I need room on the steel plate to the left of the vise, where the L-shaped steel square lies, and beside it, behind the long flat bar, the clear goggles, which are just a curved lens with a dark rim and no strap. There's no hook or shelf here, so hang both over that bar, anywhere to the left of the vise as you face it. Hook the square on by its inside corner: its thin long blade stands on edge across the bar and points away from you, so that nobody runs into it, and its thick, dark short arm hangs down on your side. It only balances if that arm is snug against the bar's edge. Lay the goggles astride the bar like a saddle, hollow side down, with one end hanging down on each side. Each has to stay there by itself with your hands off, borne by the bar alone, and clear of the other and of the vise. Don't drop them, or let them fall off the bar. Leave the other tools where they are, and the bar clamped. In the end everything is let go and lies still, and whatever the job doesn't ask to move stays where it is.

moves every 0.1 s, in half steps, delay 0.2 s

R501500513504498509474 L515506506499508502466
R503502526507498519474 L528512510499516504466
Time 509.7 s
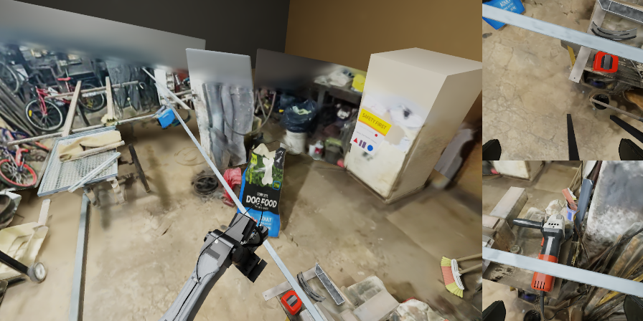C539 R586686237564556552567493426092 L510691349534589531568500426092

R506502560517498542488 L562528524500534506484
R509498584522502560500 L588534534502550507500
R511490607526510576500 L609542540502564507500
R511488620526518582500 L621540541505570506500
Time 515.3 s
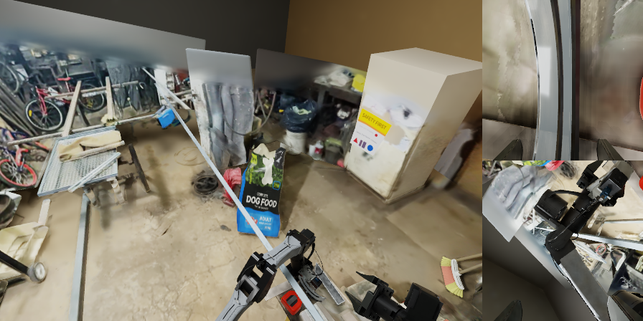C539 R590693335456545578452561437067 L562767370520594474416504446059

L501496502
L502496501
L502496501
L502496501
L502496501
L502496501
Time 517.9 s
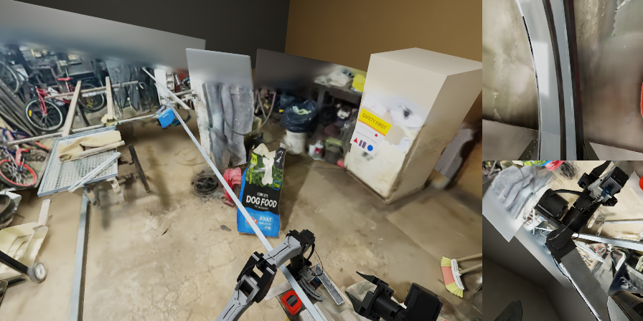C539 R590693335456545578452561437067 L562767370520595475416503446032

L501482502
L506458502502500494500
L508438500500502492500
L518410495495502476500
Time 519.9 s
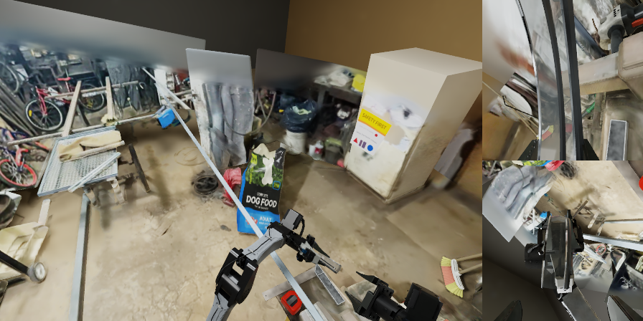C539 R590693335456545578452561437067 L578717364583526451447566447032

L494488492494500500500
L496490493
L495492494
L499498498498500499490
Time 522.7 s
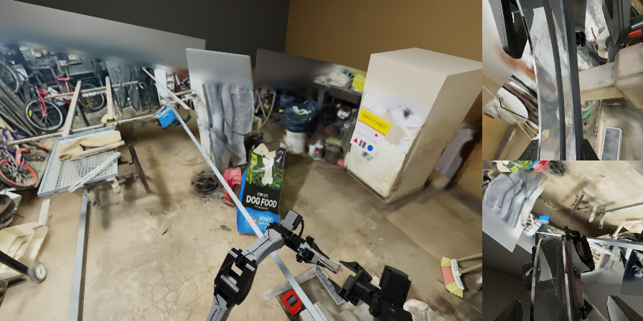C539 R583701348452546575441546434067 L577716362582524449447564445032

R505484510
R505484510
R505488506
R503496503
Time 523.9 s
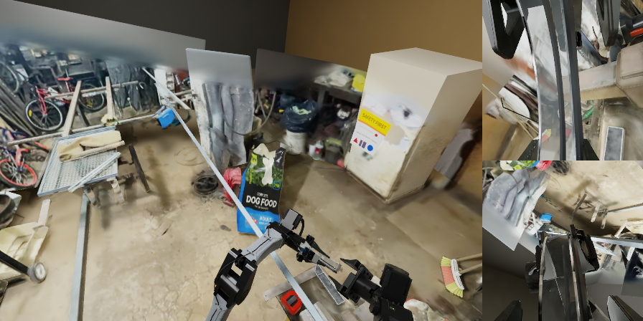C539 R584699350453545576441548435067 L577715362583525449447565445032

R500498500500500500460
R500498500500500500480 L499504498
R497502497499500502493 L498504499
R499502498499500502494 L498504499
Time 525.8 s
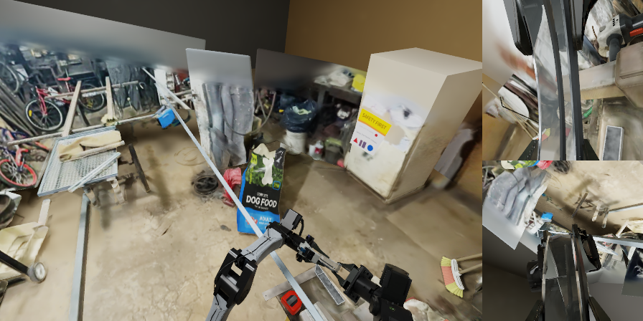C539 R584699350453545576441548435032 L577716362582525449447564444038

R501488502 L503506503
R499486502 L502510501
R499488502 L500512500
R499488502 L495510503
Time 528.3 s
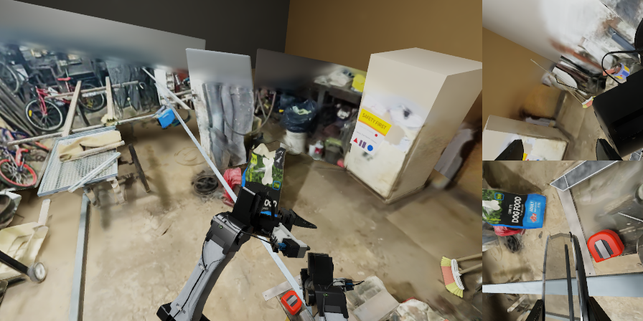C539 R559705343515585550513548413032 L545641338596527488471583453058

R505532476462496402500 L490488499500490500500
R502542480458496400500 L490490497500492500500
R499550481454496399500 L491490495502494499500
R498554479452496399500 L491490495502494499500
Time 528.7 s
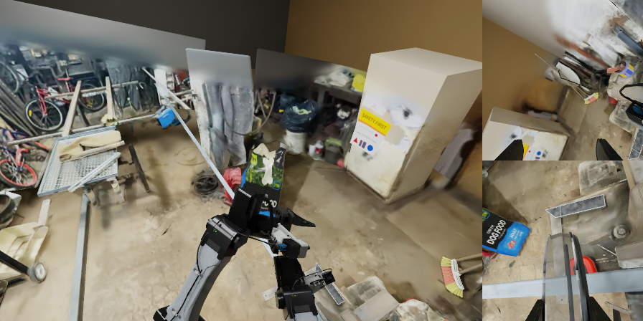C539 R551703340548577543536528411032 L544639337596526492473583451058

R497554480454498399500 L490490493
R498552479454498401500 L492490491
R501548484459498417500 L495494494
R503544488467500432500
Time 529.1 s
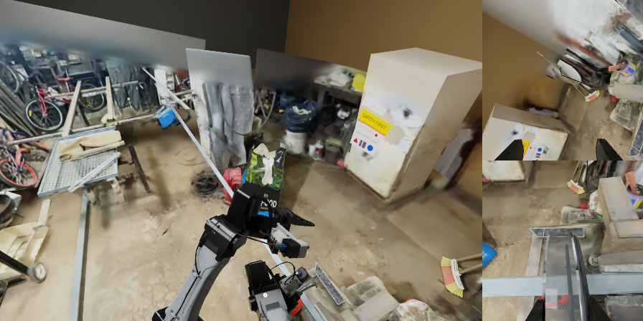C539 R545706338575556536546496411032 L543638337596526495475583450058

R510534493475502451500
R512534493481502465500
R509536496482502474500
R507540496481500478500
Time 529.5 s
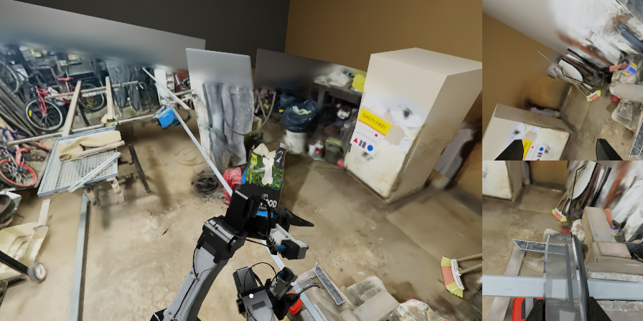C539 R544708337586539532543476413032 L543638336596526495475583451058

R505538497485500481500
R505538497484500483500
R502530501487500486500
R499524502490500491500
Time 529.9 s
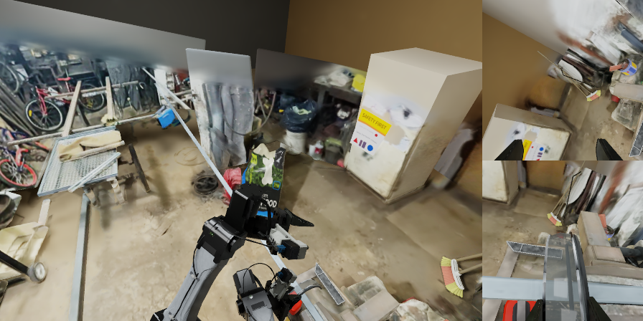C539 R545710336588535531542471414032 L543638336596526495475583451058

R500516500495500496500
R499506498
hold
hold
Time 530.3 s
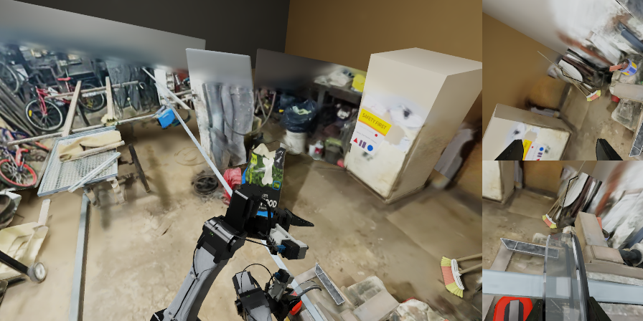C539 R545714336590533529540465415032 L543638336596526495475583451058

hold
R500504500
R500508500502502501500
R502514501
R501518502
R502520501
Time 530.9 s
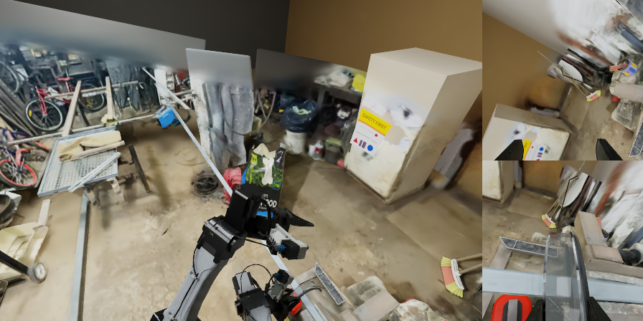C539 R545714336590532529540465415032 L543638336596526495475583451058

R501522502502504501500
R501520504
R500520506504504501500
R500512506507504504500
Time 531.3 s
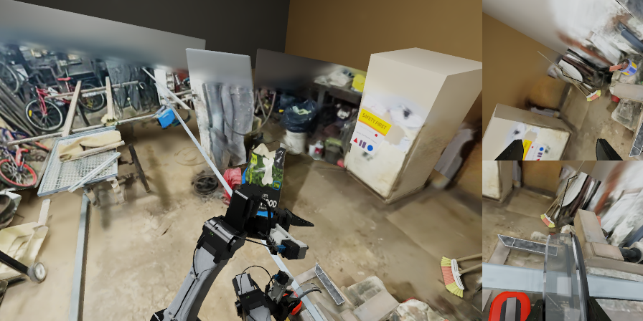C539 R545717336590532528539463416032 L543638336596526495475583451058

R501510504507504504500
R501508504507502504500
R501512504506502502500
R501516502
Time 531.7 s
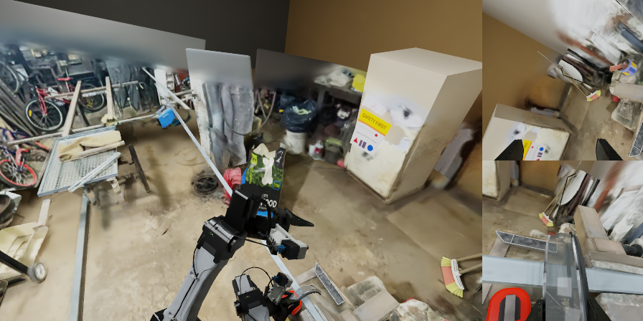C539 R545720336591532527539463415032 L543638336596526495475583451058

R501514502
R501518502
R501522504
R501520502
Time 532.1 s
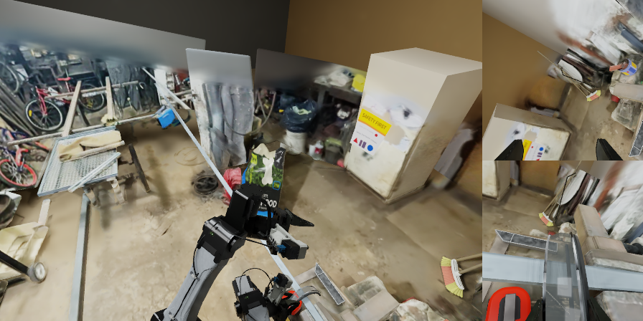C539 R545721336591532527538463415032 L543638336596526495475583451058

R501520502
R501522502
R501522502
R499528502
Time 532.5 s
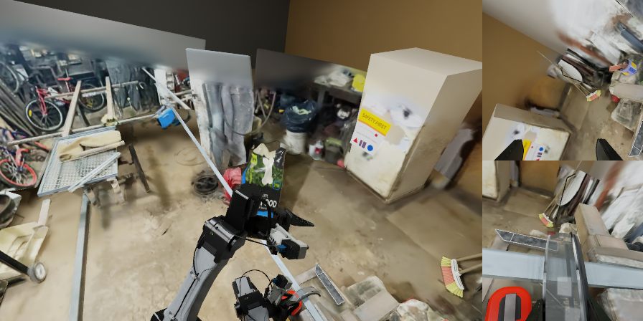C539 R545723336591531527538463415032 L543638336596526495475583451058

R500500500500500500500
hold
hold
hold
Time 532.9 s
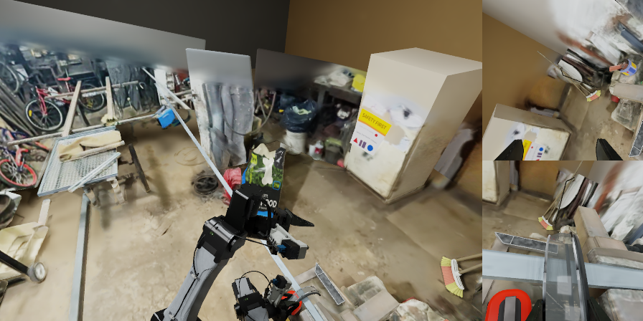C539 R545723336592529528537464415032 L543638336596526495475583451058

R499502502502500501519
R499502502502500501519
R500502500500500500511
hold
hold
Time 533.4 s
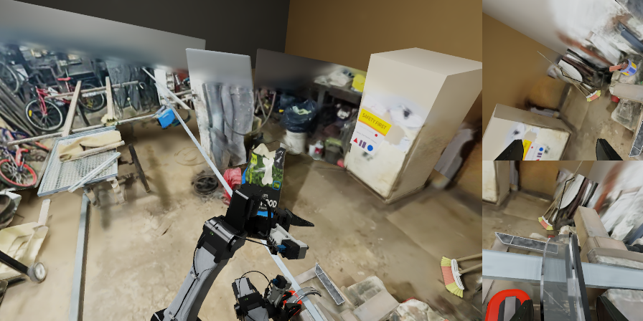C539 R545723336592529528537464415050 L543638336596526495475583451058

hold
R500500500
hold
R493490496
R485478494
R476456489502498507500
R469434491508498515500
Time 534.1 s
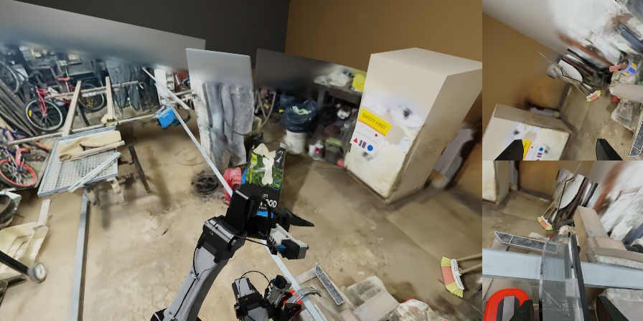C539 R545723335592529527537459416050 L543638336596526495475583451058

R484416483506490537500 L506516508494496505500
R501404475505484556500 L512532516490492512500
R527386458496466572500 L525574536479482523500
R544376448491452581500 L538610557467472534500
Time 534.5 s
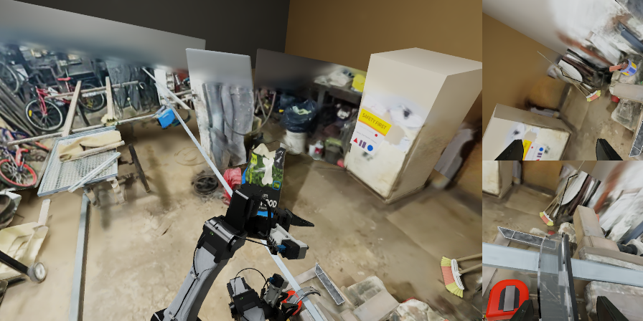C539 R541716333589536530543462418050 L543638336596526495475583451058

R559386448489436580500 L544640571459462542500
R550406456490422576500 L544652579456458546500
R531422465495410574500 L540656578456454546500
R515420475506402573500 L538656578456452546500
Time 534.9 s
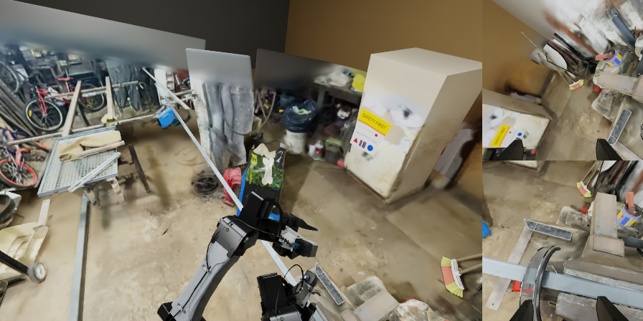C539 R552694325562565545566488426050 L549652342592540499468571437058

R499416483517406565500 L535656573458452544500
R483400487527410560500 L534656570461452543500
R465404490529430544500 L531658565461450541500
R459422499529446531500 L530656563464450539500
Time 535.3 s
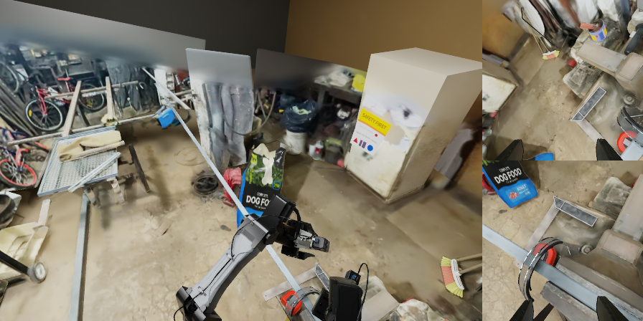C539 R566686320519580557586514451050 L557675351579561505469548418058

R460456501517462520500 L527658560464450539500
R471470500511476513500 L527658558466450538500
R485470500510486509500 L524658555467450534500
R492470500509490505500 L524654553470450533500
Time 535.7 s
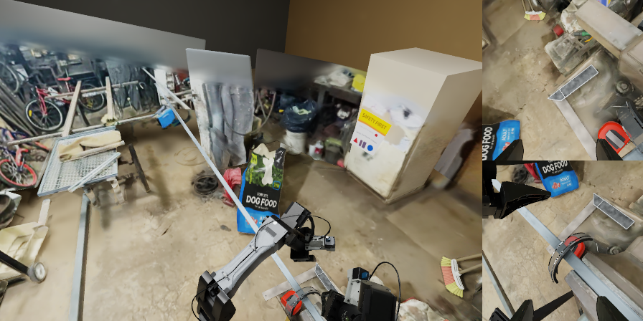C539 R563679319493576565591531474050 L563698360564577506480525405058

R496470499509494505500 L522650548472450532500
R496472499509494505500 L524646546477450529500
R498478499507496504500 L525638545480450526500
R496486499506496502500 L524632546483450524500
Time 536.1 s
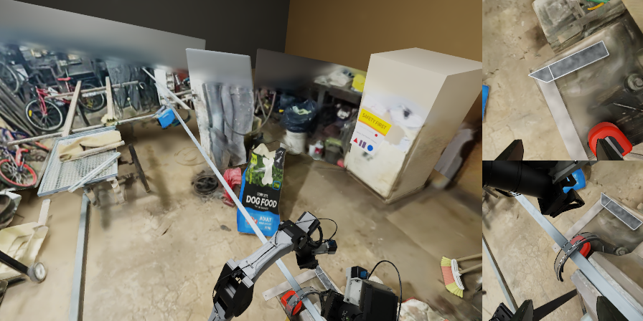C539 R562677319489574566592533477050 L569725366546588503498505400058

R498492499 L521630543486450521500
R499496498 L518630539488452521500
L513600529491460516500
L510570524497468512500
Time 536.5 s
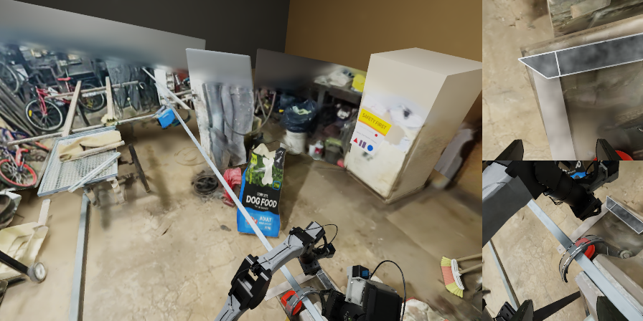C539 R562675319487573567592535480050 L574749372534594501520494402058

L506530516500478506500
L506504514503486503500
L505496512504490501500
L502500507503494503500
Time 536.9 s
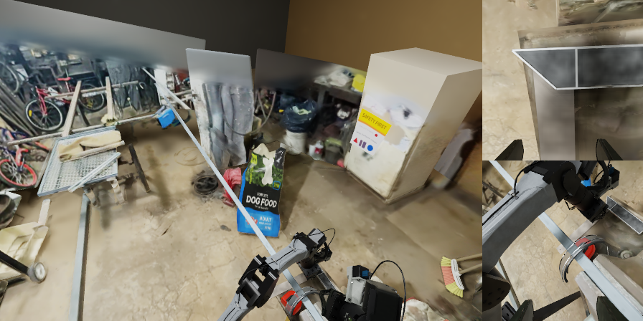C539 R562675319487573567592535480050 L575760374528596501533491406058

L497506503503494505500
L497506503503496505500
L497506503501496504500
L498504501
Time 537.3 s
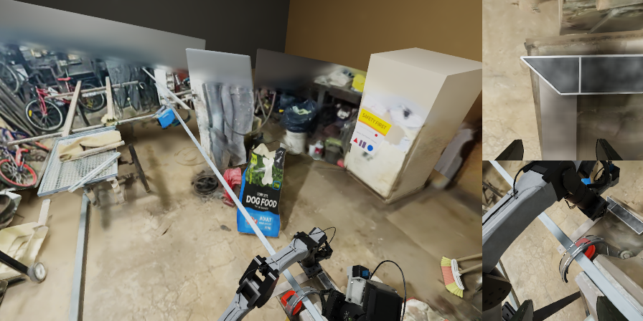C539 R562675319487573568592535480050 L576760375528596503535492407058

hold
hold
hold
R502504501
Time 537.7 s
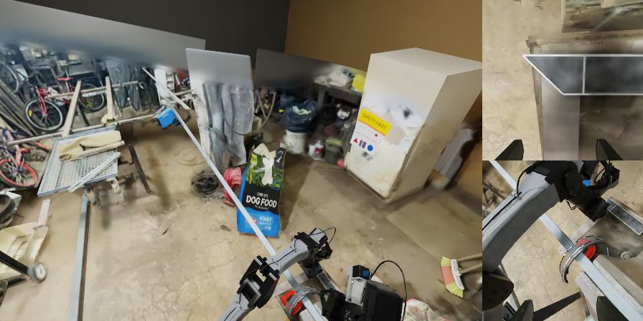C539 R562675319487572568592535480050 L576760376527596503537493407058

R502504501
R502504501
R502504501
hold
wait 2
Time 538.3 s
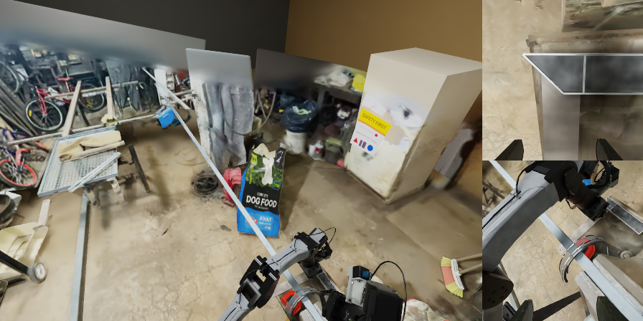C539 R562675319487572568592535480050 L576760376526596503537493407058

L502504501
L506510502501500498500
L506510502
L506516502501500496500
L508522502
L501526496
L498532493498500501500
L500538492
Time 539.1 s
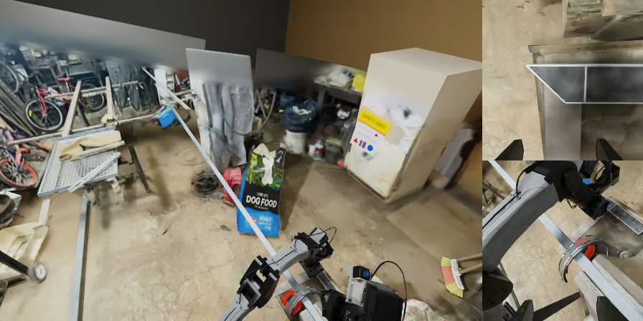C539 R562675319487572568592535480050 L578760377529596506536494407058

L496538491496500501500
L495538490
L493540490
L493532490
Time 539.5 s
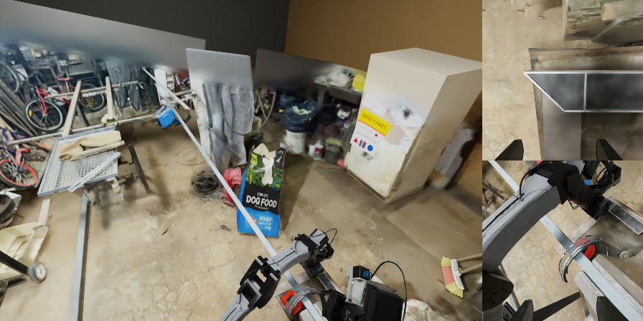C539 R562675319487572568592535480050 L579762377530595507536495407058

L494530492
L494534492
L492540491
L491546489495500503500
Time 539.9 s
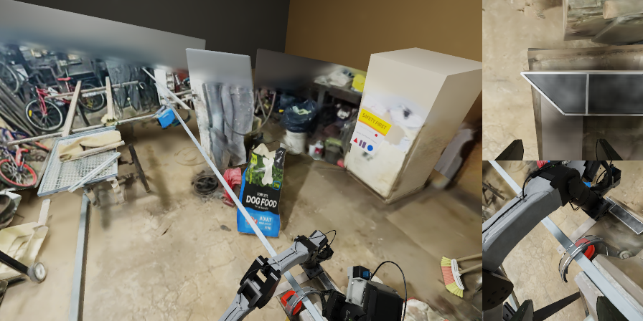C539 R562675319487572568592535480050 L579764377531595507536495407058

L489548488494500505500
L489546488494500505500
L493542490495500503500
L491542489495500503500
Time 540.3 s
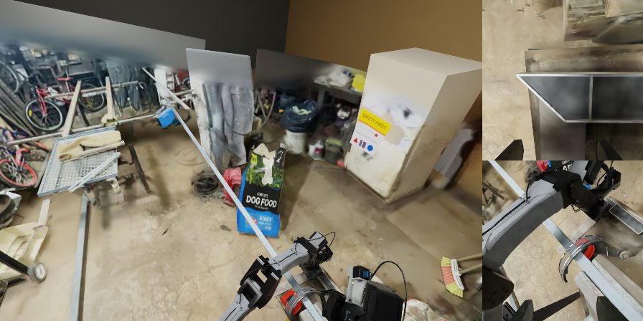C539 R562675319487572568592535480050 L579767377531595507536495407058

L491544489494500505500
L489544488494500505500
L500500500500500500500
L500500500
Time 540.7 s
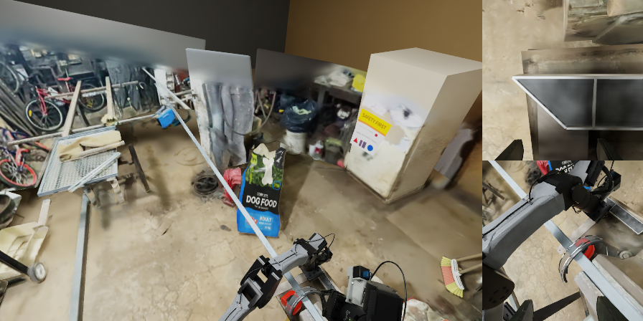C539 R562675319487572568592535480050 L579769377531595507536495407058

hold
hold
L500504500
L498506499
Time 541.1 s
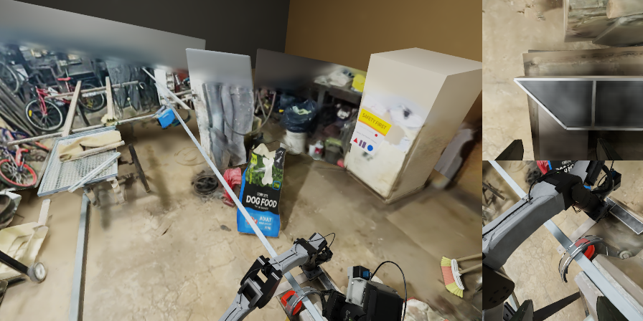C539 R562675319487572568592535480050 L580768378532595508536495407058

L500506500
L500504500
hold
hold
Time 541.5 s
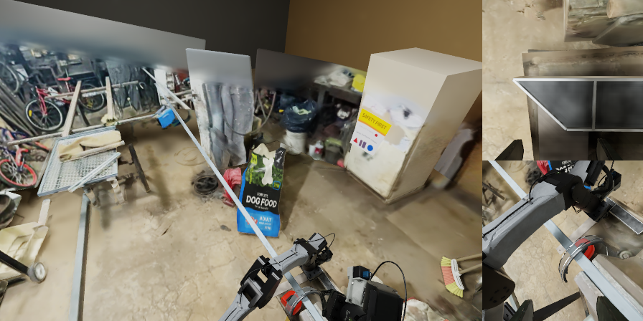C539 R562675319487572568592535480050 L580769377531595507536495407058

hold
L500500500500500500460
L500500500500500500460
L498502499500500500464
L498502501502500501465
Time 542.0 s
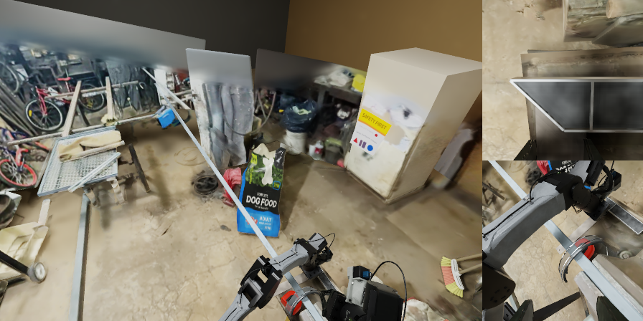C539 R562675319487572568592535480050 L580769377532595507536495407036

L498502501500500500465
L498502501500500500465
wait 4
L498496501
L497490503
L496470505
L496450507502502499490
L503414511507510490490
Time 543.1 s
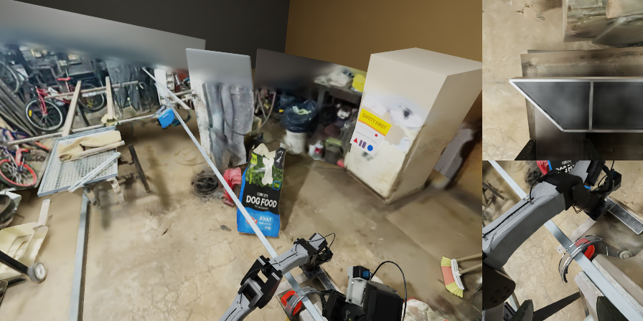C539 R562675319487572568592535480050 L580768377531595507536495407036

L510382515512518481490
L515340513518530468490
L523296509523540455490
L528266498527550443490
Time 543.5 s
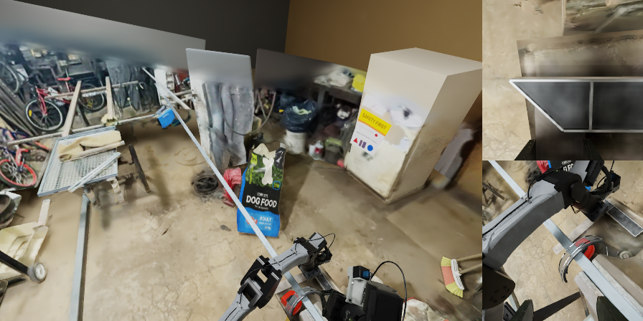C539 R562675319487572568592535480050 L577767377529596505533495406036

L530262484528554439490
L527282464527558441490
L523304450526562445490
L516320438526564445490
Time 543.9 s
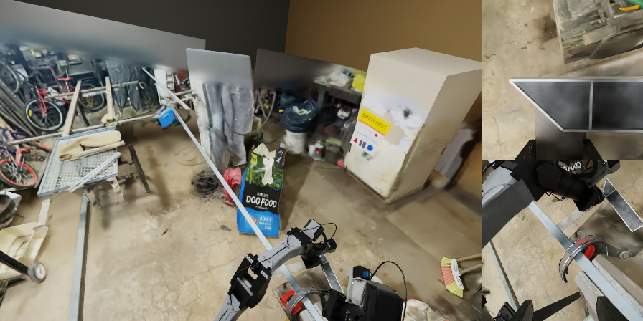C539 R562675319487572568592535480050 L579743378549587509513503401036

L509324432528564446490
L496330426528566446490
L487334421531568444490
L476346416533568445490
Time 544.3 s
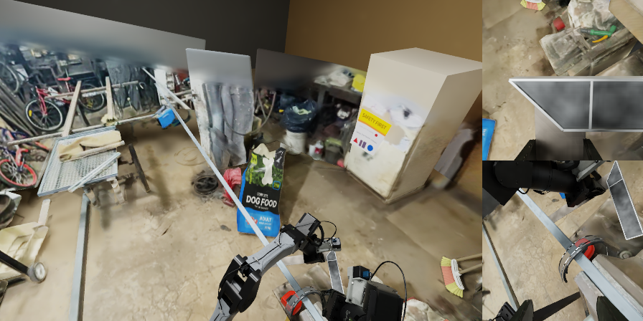C539 R562675319487572568592535480050 L580725372568573502487515402036

L467356411534568445490
L459366405536568446490
L454368401539568445490
L446370397539566443490
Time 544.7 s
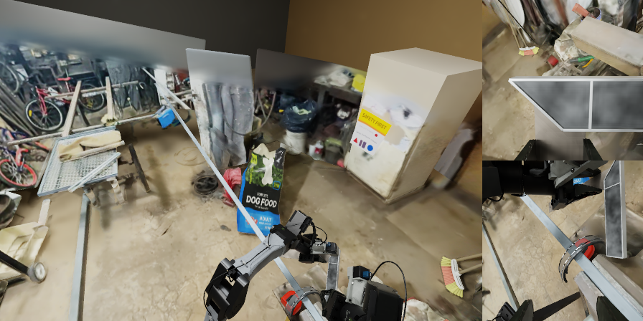C539 R562675319487572568592535480050 L577713364580559489464533413036

L442370392540564441490
L438376391540562441490
L437382392537558442490
L447398410531548449490
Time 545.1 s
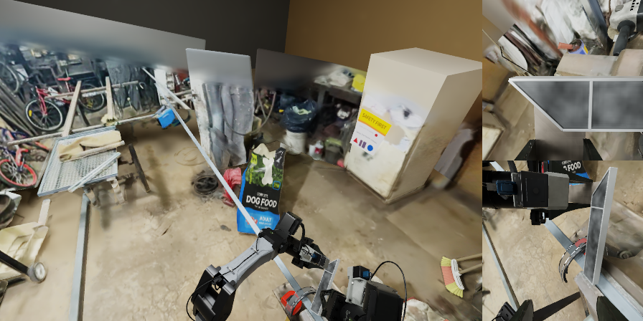C539 R562675319487572568592535480050 L570703353586545475451556433036

L455412427525540457490
L467432447515528469490
L474444461509520477490
L478450469503514482490
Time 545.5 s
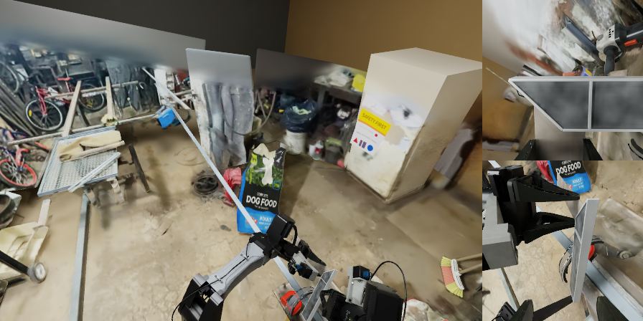C539 R562675319487572568592535480050 L564696344587533464452573452036

L479450473503512484490
L480452476502510486490
L480450476502510486490
L483456479501508488490
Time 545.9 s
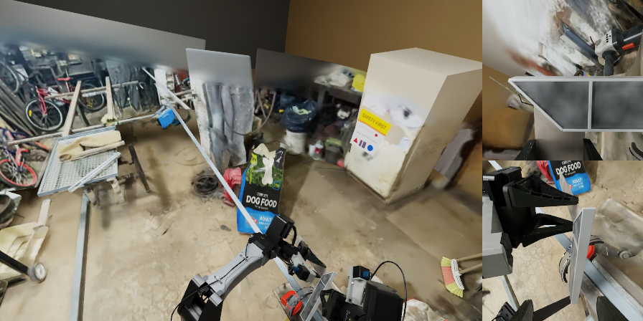C539 R562675319487572568592535480050 L564695343587531461453576455036

L489470482500506492490
L495488490
hold
L501506502
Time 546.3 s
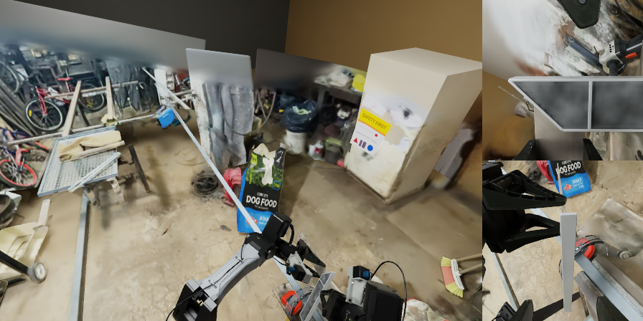C539 R562675319487572568592535480050 L562688340587526458456579458036

L501506504
L501506504
L501506502
L501506502
L501506502
L501504502
L501504502
L501504502
L501504502
L501504502
L501504502
L501504502
L501504502
hold
R500506508
R501512519498498501500
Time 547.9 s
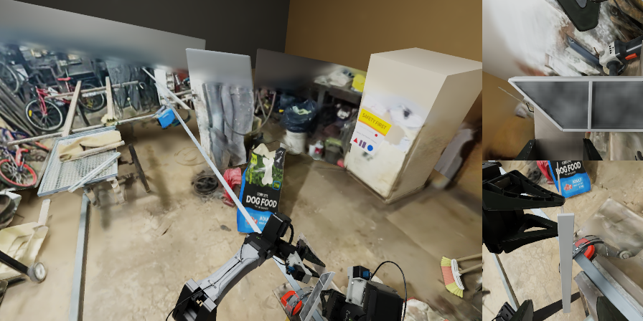C539 R562675319487572568592535480050 L561689340587526459456579458036

R501524532
R500534542
R499528541498498501500
R495526532
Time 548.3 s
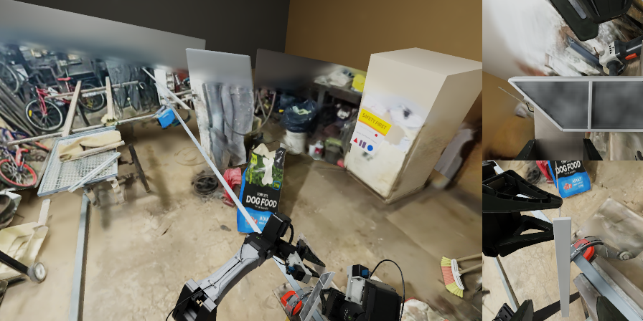C539 R563677321487573568592535480050 L561689340587526459456579458036

R492526529
R490524528
R485528523
R486532521493498502500
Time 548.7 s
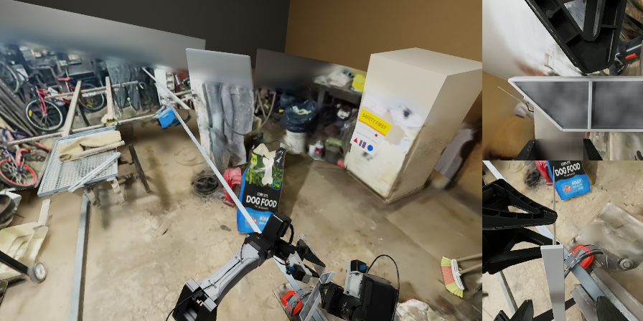C539 R564679325488572568592535480050 L562689340587527459456579457036

R486532521493498502500
R487532523495500503500
R488530521
R487528515493500502500
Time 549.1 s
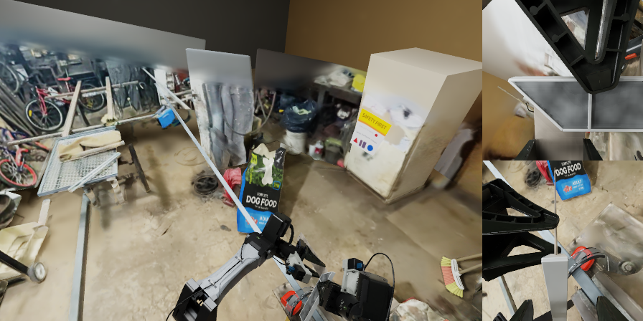C539 R564681327487572568592534481050 L562689340587527458456579457036

R488522513493500502500
R488518511495500503500
R487516509
R487514509
